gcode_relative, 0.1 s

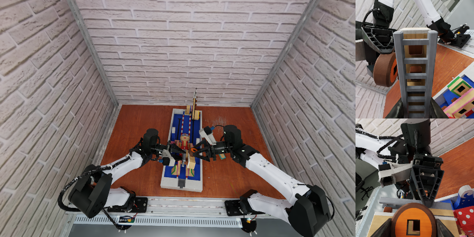R 191 -32 262, -7 97 -21, 85 -6 -53, 51. L 190 25 216, -17 -98 -13, -63 21 -75, 31. Camera -118 50 890, 63 1 -78, 2 -100 1

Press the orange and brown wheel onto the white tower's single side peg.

T1 G91 G1 X0.0 Y0.0 Z0.0 A0.0 B0.0 C0.0 S9.2
T2 G91 G1 X0.0 Y0.0 Z0.0 A0.0 B0.0 C0.0 S0.0
